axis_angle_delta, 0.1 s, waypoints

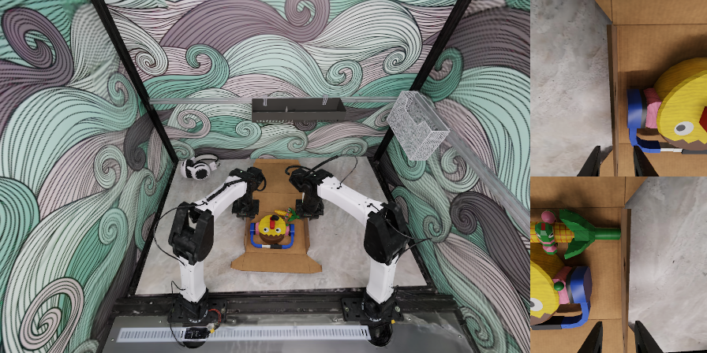R 306 -101 113, 1 0 -100, -6 -100 0, 26. L 315 141 104, -3 1 -100, -5 -100 -1, 26. Camera -128 62 890, 65 0 -76, -1 -100 -1

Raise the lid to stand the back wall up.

right position: 2.4 -0.9 4.0; rotation: 0.96 -0.19 -0.19 8.8; gripper: 2.6
left position: 2.7 0.2 4.7; rotation: -0.96 -0.19 0.20 9.6; gripper: 2.6
